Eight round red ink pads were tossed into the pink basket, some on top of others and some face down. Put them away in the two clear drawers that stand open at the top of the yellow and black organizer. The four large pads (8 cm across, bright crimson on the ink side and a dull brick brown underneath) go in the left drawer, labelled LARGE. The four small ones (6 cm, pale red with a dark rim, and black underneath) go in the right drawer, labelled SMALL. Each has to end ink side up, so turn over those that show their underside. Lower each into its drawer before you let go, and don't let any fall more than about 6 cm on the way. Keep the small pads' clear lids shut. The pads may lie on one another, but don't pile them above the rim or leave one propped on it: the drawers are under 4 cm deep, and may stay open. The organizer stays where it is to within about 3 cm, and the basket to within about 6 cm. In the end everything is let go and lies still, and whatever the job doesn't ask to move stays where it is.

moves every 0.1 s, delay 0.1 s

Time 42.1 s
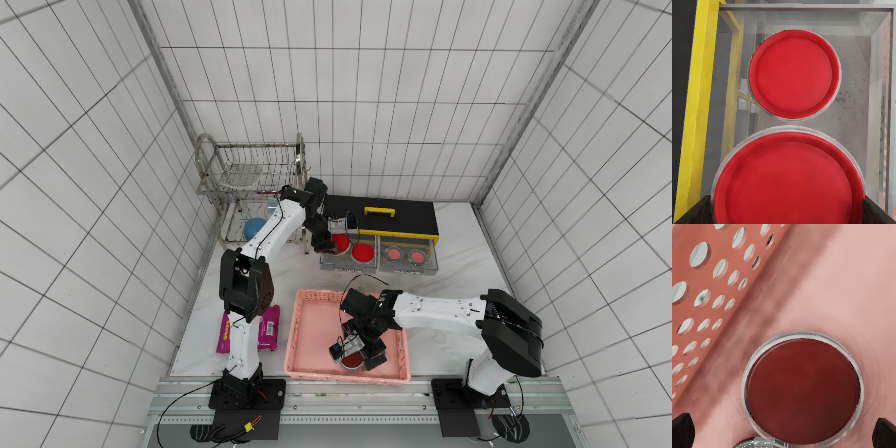C549 R514711304471593478449505586091 L502678379550586506498508400081

R496500504504501501500 L502489498501502496490
R497500503503501500500 L500490498
R498500502 L500491499
R498500502 L499492499
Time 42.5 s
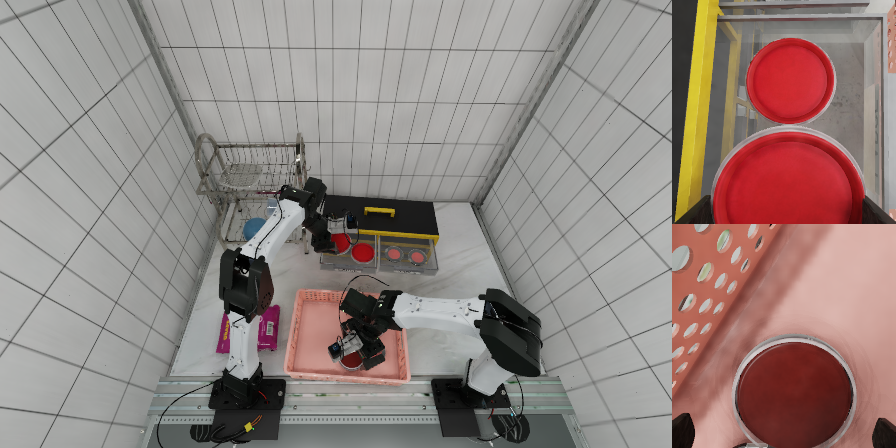C549 R514711305470593479450503586091 L503677379553585505497508400081

R498500501 L500493499
R498499501 L500494499
L499495499
L499495499
